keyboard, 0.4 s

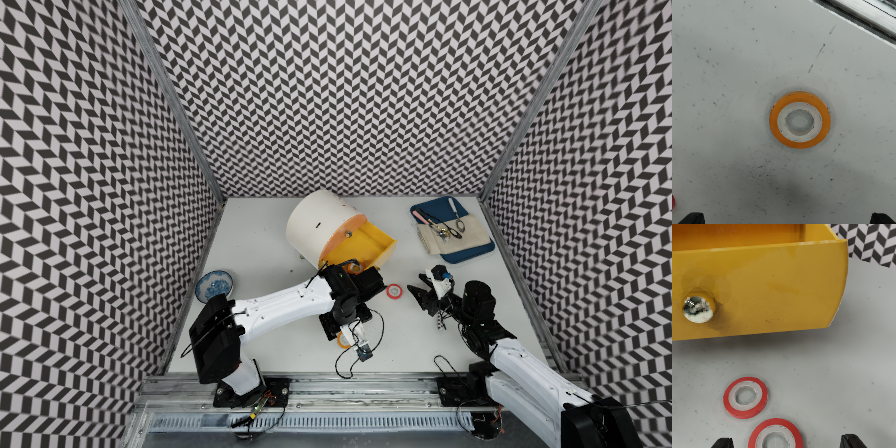R 232 755 379, -63 31 71, 76 3 65, 51. L 21 763 257, 9 100 0, -90 8 -43, 74. Camera 882, -1 78 63, 100 1 0

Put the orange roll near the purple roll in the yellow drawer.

L> a1 f20 s3 k1 q1 j3
